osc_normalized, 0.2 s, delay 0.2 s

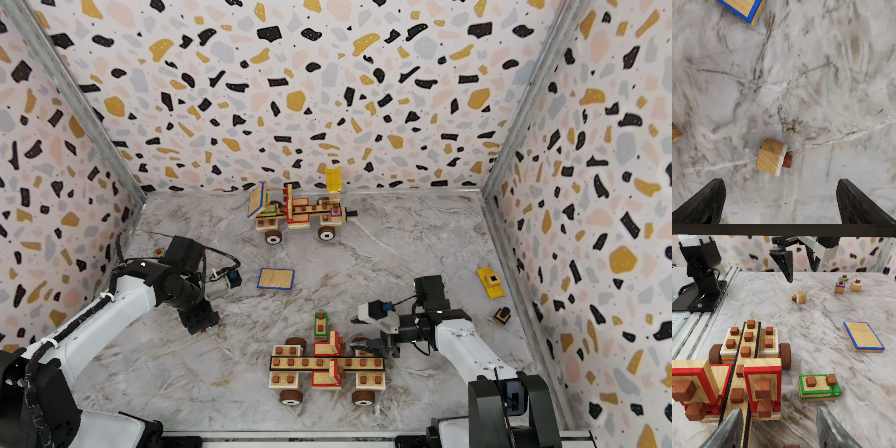R 211 -126 133, 5 95 -30, 100 -5 2, 53. L 285 221 112, 24 -7 -97, -86 -48 -18, 77. Camera -118 -107 907, 63 2 -77, 0 -100 -3

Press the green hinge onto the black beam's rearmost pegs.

[0.097, 0.066, 0.005, -0.250, 0.083, 0.034, -0.20, 0.000, 0.000, 0.000, 0.000, 0.000, 0.000, -0.65]
